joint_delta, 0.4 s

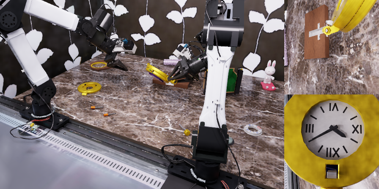R joints 16 115 84 -64 -55 -41, 307 -71 121, -27 78 -57, 70 -25 -67, 21. L joints -19 74 46 -15 17 69, 327 136 150, 55 -50 -67, -80 -7 -60, 79. Camera -500 -400 527, 76 44 -48, 49 -87 -1

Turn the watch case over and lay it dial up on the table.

R532515492535587345486 L501504504491508501501
